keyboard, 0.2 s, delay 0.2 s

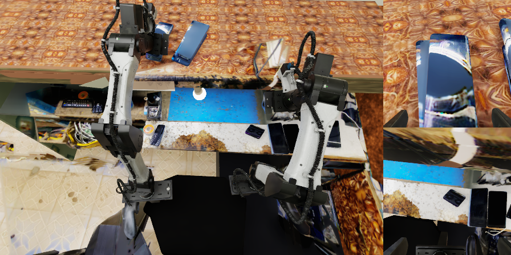R 289 561 389, -4 88 48, 100 0 8, 94. L -140 492 626, 19 58 79, 97 0 -24, 89. Camera 875, -1 88 47, 100 1 0

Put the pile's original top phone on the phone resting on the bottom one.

-
